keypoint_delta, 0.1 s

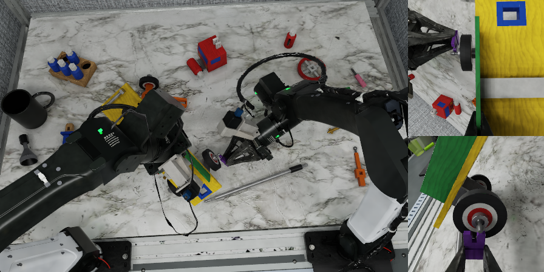R 53 710 232, -77 45 -45, -29 38 88, 20. L -56 630 230, 36 88 30, -77 47 -44, 4. Camera 790, -1 93 38, 100 1 0

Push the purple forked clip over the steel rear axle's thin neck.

R500500500494508518505493483 L500508499501500500494504497
